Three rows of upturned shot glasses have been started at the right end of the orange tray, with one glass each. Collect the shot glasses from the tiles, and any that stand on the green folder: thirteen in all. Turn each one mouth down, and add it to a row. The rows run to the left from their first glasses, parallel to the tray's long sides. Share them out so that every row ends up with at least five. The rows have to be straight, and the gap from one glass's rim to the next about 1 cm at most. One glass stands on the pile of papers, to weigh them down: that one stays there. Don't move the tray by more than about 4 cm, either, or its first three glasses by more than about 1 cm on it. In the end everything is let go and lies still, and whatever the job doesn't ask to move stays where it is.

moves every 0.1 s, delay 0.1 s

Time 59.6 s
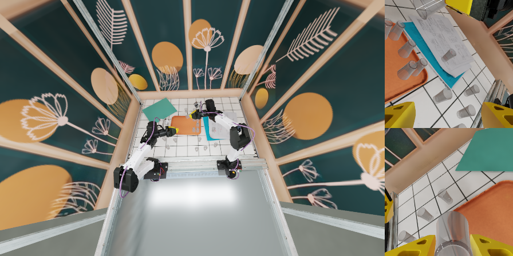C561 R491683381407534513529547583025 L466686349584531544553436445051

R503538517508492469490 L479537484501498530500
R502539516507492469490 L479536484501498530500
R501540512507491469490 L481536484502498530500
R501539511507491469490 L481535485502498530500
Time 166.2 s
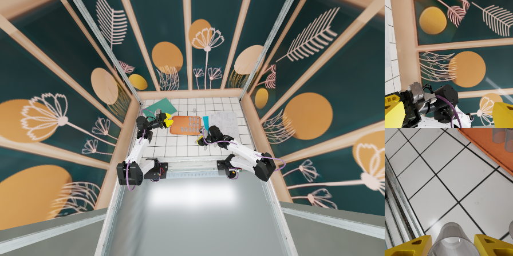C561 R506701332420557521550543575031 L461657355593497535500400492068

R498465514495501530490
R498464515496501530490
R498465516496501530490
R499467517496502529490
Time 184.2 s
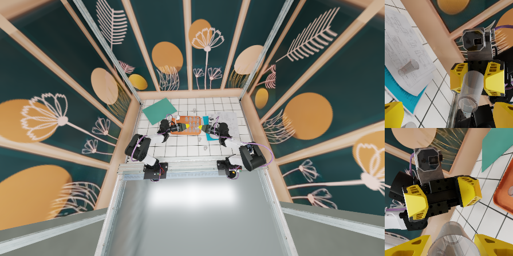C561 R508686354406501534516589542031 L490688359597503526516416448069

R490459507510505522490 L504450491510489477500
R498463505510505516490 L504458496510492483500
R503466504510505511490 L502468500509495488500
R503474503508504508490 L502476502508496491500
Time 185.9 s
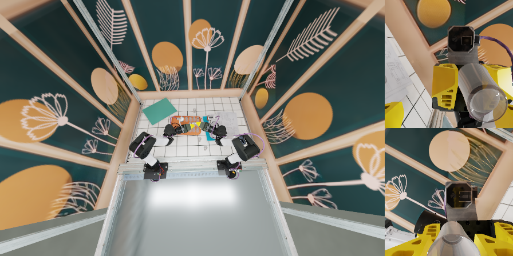C561 R505675356410477537499586551031 L500683356595488529505413450069

R499503500 L496477499509497494500
R499503500 L496481498507498495500
R500503500 L497486498506499497500
R500503500 L498490497504500498500
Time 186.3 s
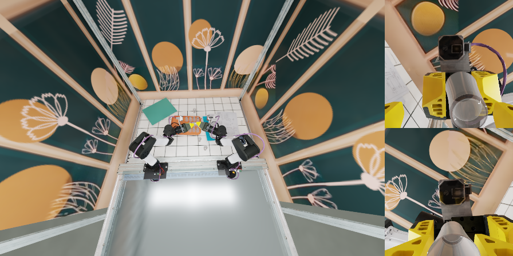C561 R505675356410477537499586551031 L499679356594483530502416446069

R500503500 L499494498
R500502500 L500498499
R500502500
R500502500 L500502500
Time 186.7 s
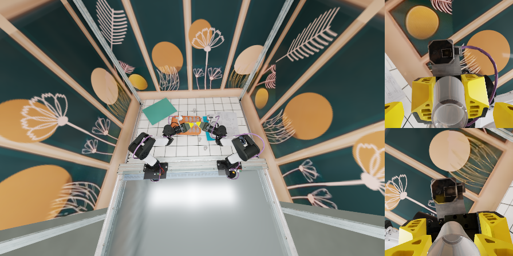C561 R505675356410477537499586551031 L498676356593480530501418443069

R500502500 L500502500
R500502500 L500502500
R500502500 L500502500
R500502500
R500502500 L500502500
L500502500
L500502500
L501502500
L501502500
L501503500
L501502500
L500502500499500501460
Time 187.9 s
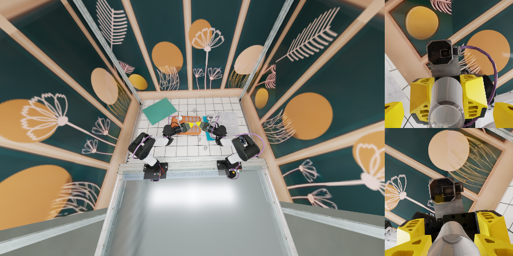C561 R505675356410478537499587550031 L498676356593480530501418443069

L500502500499500500460
L500501500500500500460
L500501500500500500480
L500501500500500500486
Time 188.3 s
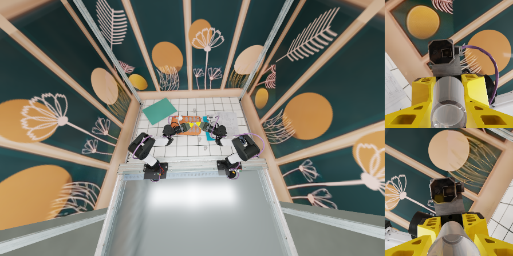C561 R505675356410478537499587550031 L498677356593481530501418443025

L500501500500500500486
L500501500500500500486
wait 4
R500501500500500500522
R500500500500500500522
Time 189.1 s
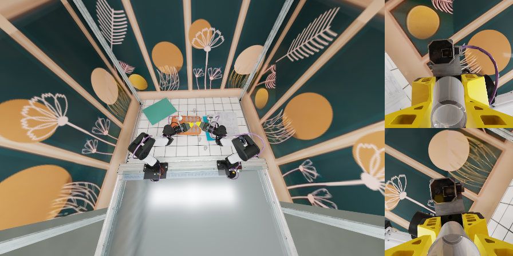C561 R505675356410478537499587550033 L498677356593481530501418443025

R500501500500500500516
hold
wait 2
R507500498502499495500 L493502502502502505490
R514502498503499491500 L485503504504504510490
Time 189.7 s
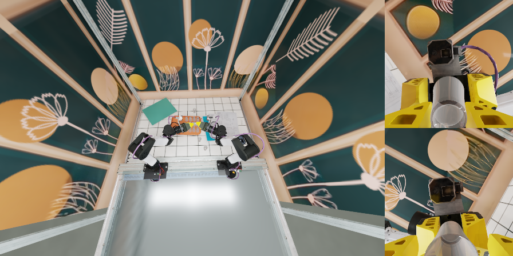C561 R504675357410478537499587550051 L498677356593481530501418443025

R521504492505498485500 L479506510507506516490
R524504486508497481500 L475505514509508520490
R521512479508495478500 L478509516510511524490
R518521477506494475500 L481517516508512526490
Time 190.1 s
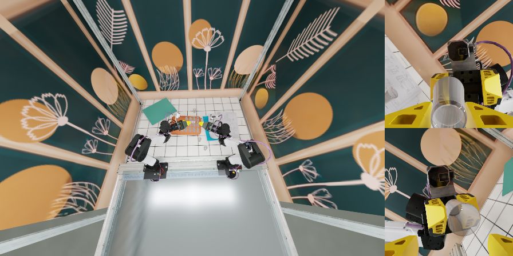C561 R511674355408487536510583555051 L492676361596490527511424436025

R516528476504494474500 L483523515506513527490
R515528475504494474500 L483528514504513527490
R514524475505495475500 L483531515503513527490
R514523474506495475500 L483537516501513528490
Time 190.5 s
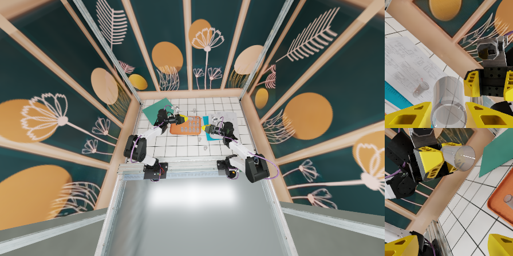C561 R516680349406507533526576560051 L487675370597510520522439424025

R514524472506495475500 L483544515498512528490
R514524471506494475500 L481546512497512528490
R514524472507495475500 L480543510498511527490
R514524473507496475500 L479541510499510527490
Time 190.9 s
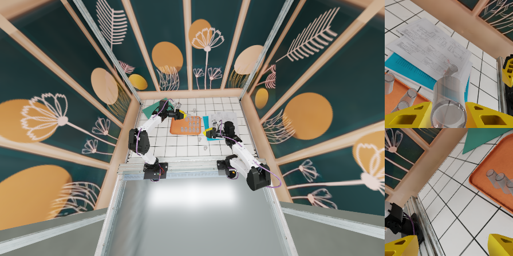C561 R519686342408526529539565566051 L484680381594533514528454416025

R514524473508497475500 L479540510500509528490
R513523473509496475500 L479538511500509528490
R512522474509496475500 L480538511500509528490
R512521476509497475500 L480537511499509528490
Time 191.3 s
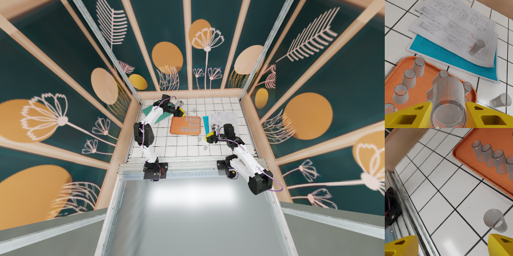C561 R522694334415545528550550571051 L480686389584553511530471409025

R512521478510497475500 L480539510499508528490
R513521480510498475500 L480539510499508528490
R513522483510499475500 L481540509499508528490
R513523486510500476500 L483539508499508527490
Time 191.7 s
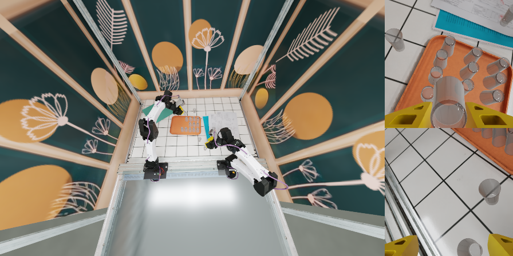C561 R524701326425561527554533577051 L476692399569571513530488405025

R513517493508502482500 L487534499496506521490
R513518497507503484500 L488534494495505519490
R511518499506504485500 L489532493494505518490
R509519497505502486500 L491529496495504516490
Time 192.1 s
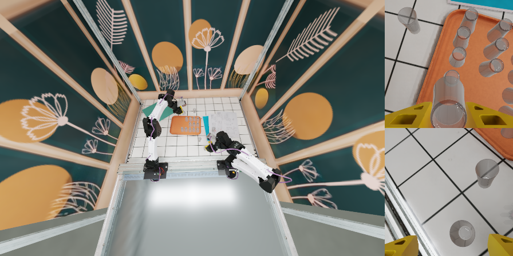C561 R525706322436571530556517581051 L474698404555582515525500403025

R509518497504503488500 L492529496495504515490
R509516501504504489500 L492528491494503513490
R508515501503504490500 L493526490494503512490
R506515502502503491500 L494525490494502510490
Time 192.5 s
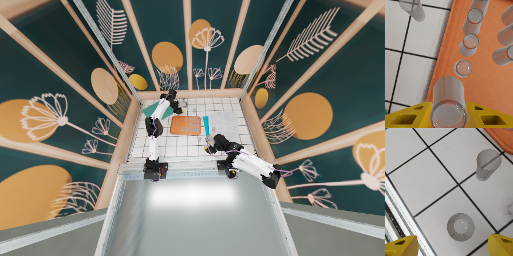C561 R525709321441574532556508583051 L473702406547587516521507403025

R506515503502503491500 L495526490494502510490
R505514503502503492500 L495528490493502510490
R504510503502503494500 L495527489492501509490
R504506503502503497500 L495526489491501507490
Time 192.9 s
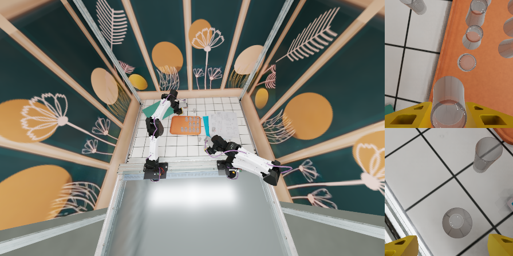C561 R525713321448579533556503583051 L472703406541590518519511402025

R503503503502503499500 L496523489491500505490
R503502502502502499500 L496521489491500504490
R502502502 L496519489491500503490
R502501502 L497519488491500503490
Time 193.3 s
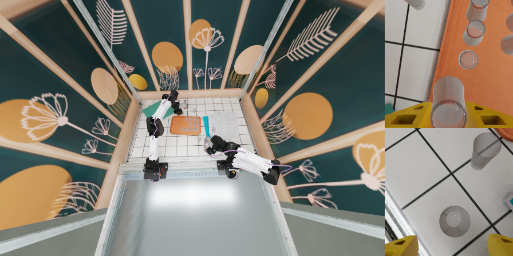C561 R526714321450580534557501582051 L472705407538591518518512402025

R501501502 L497517489492500503490
L497511490494500502490
L498506492496500501490
R499498501 L499503494497500501490
